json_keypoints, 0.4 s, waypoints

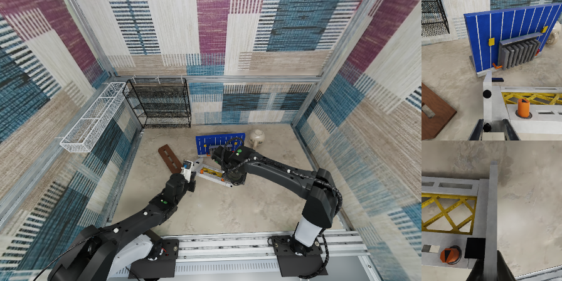R 256 -51 128, 16 -6 -99, -36 -93 -1, 10. L 303 150 116, 83 -33 -44, -37 -93 0, 24. Camera -46 56 799, 63 -1 -77, -3 -100 -1
{"right": {"points": [236.5, -44.4, 246.3, 260.9, -36.9, 128.1, 250.1, -65.2, 127.9]}, "left": {"points": [203.1, 189.4, 169.5, 295.2, 129.7, 116.2, 311.1, 170.2, 116.1]}}

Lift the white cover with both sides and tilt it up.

{"right": {"points": [232.3, -43.5, 246.7, 254.5, -35.8, 128.3, 246.2, -60.0, 128.0]}, "left": {"points": [206.7, 188.4, 171.0, 303.9, 131.6, 124.1, 318.4, 173.3, 124.2]}}
